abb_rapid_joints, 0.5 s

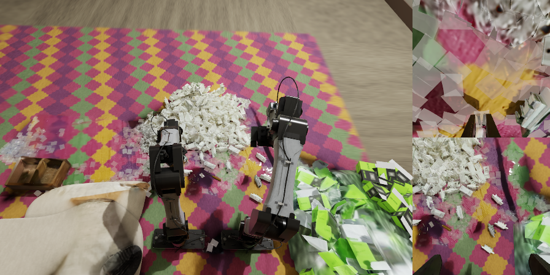R joints -13 78 98 -84 -6 -10, 277 -178 305, 46 0 -89, -2 -100 -1, 92. L joints 7 105 67 -51 0 -40, 322 172 29, 2 0 -100, 73 -69 1, 12. Camera -187 47 986, 57 -1 -82, 1 -100 2
T_ROB_R: MoveAbsJ [-13.1,77.5,98.3,-84.1,-6.2,-10.2], vmax, fine, tool0;
T_ROB_R: g_MoveTo 92.2;
T_ROB_L: MoveAbsJ [6.9,105.3,67.5,-51.1,0.3,-39.7], vmax, fine, tool0;
T_ROB_L: g_MoveTo 12.3;

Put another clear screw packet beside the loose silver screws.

T_ROB_L: MoveAbsJ [6.8,103.5,67.4,-52.0,0.0,-39.9], vmax, fine, tool0;
T_ROB_L: g_MoveTo 8.1;
